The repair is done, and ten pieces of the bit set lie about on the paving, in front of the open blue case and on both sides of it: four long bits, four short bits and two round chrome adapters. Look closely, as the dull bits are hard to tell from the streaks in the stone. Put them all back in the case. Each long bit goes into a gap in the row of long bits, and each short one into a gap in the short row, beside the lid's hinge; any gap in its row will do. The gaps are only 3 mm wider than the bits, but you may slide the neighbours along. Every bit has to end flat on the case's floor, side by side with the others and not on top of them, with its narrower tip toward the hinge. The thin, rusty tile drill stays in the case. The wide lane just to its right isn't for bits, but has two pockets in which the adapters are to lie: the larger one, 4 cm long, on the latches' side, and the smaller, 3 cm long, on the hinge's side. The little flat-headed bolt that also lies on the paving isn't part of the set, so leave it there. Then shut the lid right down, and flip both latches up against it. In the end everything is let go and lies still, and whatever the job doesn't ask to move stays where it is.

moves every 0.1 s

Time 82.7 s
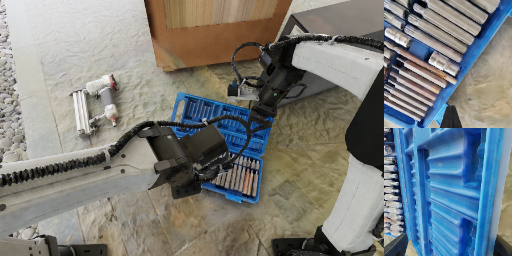C561 R549628324472594478527530591091 L499630279513598514527510404000

L489484492520451470500
L487486496520454469500
L486486499520457468500
L486490503519460468500
L485492506518463468500
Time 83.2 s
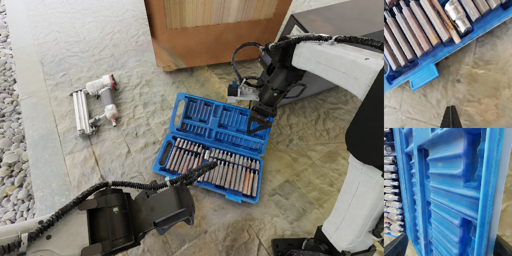C561 R549628324472594478527530592091 L488635268523590538569512429000

L489494512517469471500
L493494516516474474500
L502489519514481478500
L507485520512487482500
L511480518510492485500
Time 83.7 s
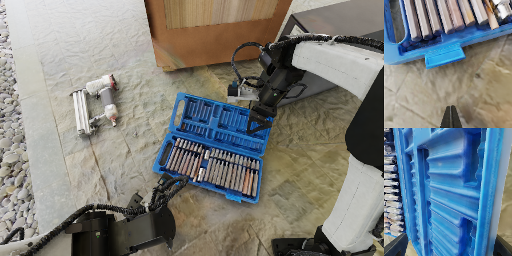C561 R549628324472594478527530592091 L482640268527582551584505447000

L510480516509494488500
L507482514508495491500
L505483513508495492500
L503484513508496493500
L503484512508496494500
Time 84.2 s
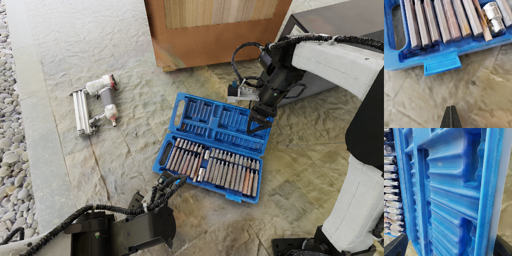C561 R549628324472594478527530592091 L484638270530579553586502448000

L503486510507497495500
L502489508505497496500
L501494505503498498500
L500498502
hold
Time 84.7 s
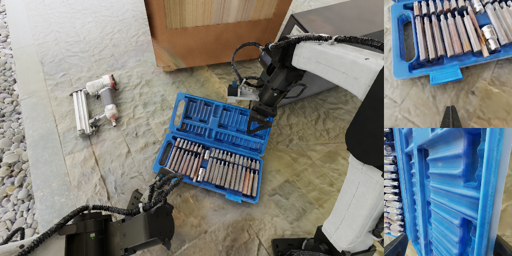C561 R549628324472594478527530592091 L485635272532575559587501451000

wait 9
L500502497
R500500499 L500504496498501500500
R499498494 L500510495
R498497490 L500517494
R496486487504500499500 L502519500
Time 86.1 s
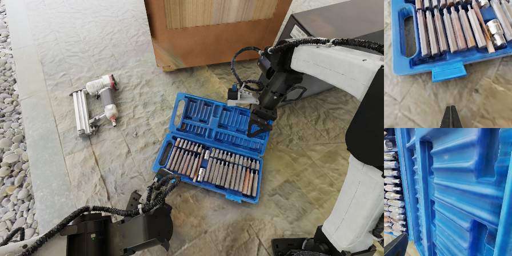C561 R549630321473593475528533590091 L483638272531575558588502452000

R493473488509500499500 L504519506
R489457482513500498500 L506512508
R486447473514500499500 L507506507
R482447462513500499500 L507502503500503499500
R481452455512501499500 L506502501500503500500
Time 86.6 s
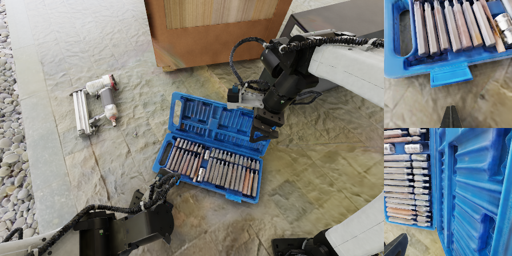C561 R546616311477597488527518595091 L484641273532575559588500452000

R480465448510501499500 L503504500500503502500
R481474445510502499500 L502504499499503502500
R480487444510503498500 L502504499499503502500
R480496445511504498500 L502502500
R481507448508505499500 L502501500
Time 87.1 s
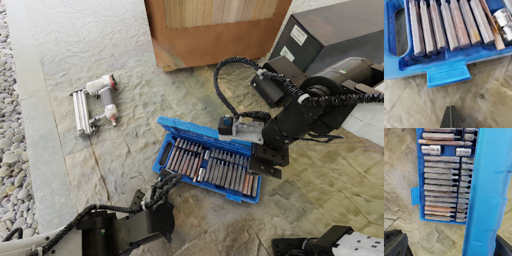C561 R538609286482598500523505597092 L484642273532575557587501451000

R481514451506506501500
R482524458504507502500 L502499500
R482532462504508503500 L502499501
R483537473503508503500 L502499501
R484538481504508504500 L502499501
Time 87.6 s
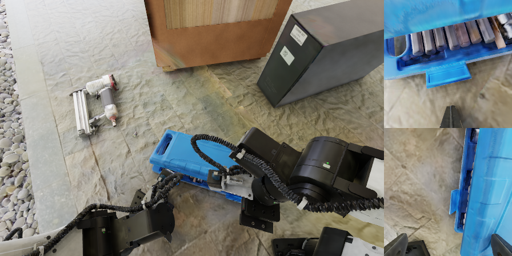C561 R535622265486599499523504597092 L484643273532576557586502450000

R484531493504508505500 L502498501
R483524500506507507500 L502498501
R483512507506506508500 L502498501
R484505509506504507500 L502498501
R485504510505503507500 L502498501
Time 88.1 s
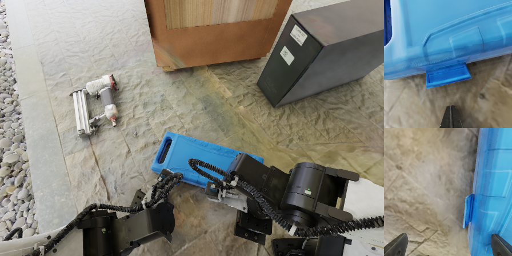C561 R534630261486599501528502596092 L484643273532576557586501450000

R485504509504502506500 L501498501
R485503509504501506500
R486503509504501506500
R486502508504500506500
R486500508504500506500
R485492505504501506500
R484484502504503506500
R482482492506514509500
